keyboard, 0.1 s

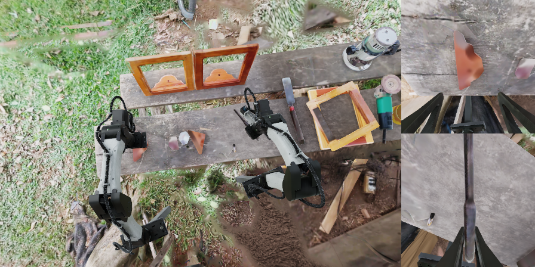R 247 1027 210, -10 99 7, 81 4 59, 17. L -301 990 138, 0 100 -2, 99 0 12, 92. Camera 1093, 0 98 18, 100 0 0

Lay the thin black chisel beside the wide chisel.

R> d26 f1 s3 e4 x14
